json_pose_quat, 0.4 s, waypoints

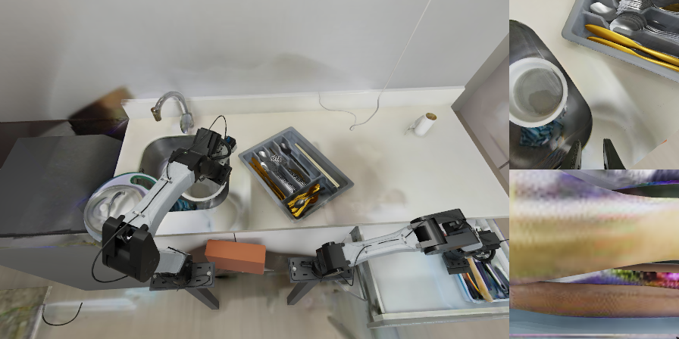R 40 -765 60, 1 -29 -96, -100 -1 -1, 91. L 290 80 365, 39 -29 -87, -58 -81 0, 20. Camera -196 -1 1122, 55 -3 -84, -5 -100 0
{"right": {"position": [0.040, -0.765, 0.060], "rotation": [0.100, 0.701, -0.698, 0.105], "gripper": 0.091}, "left": {"position": [0.290, 0.080, 0.365], "rotation": [0.080, 0.921, -0.296, 0.240], "gripper": 0.020}}

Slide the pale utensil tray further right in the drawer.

{"right": {"position": [0.037, -0.780, 0.062], "rotation": [0.110, 0.701, -0.696, 0.111], "gripper": 0.092}, "left": {"position": [0.289, 0.080, 0.365], "gripper": 0.021}}
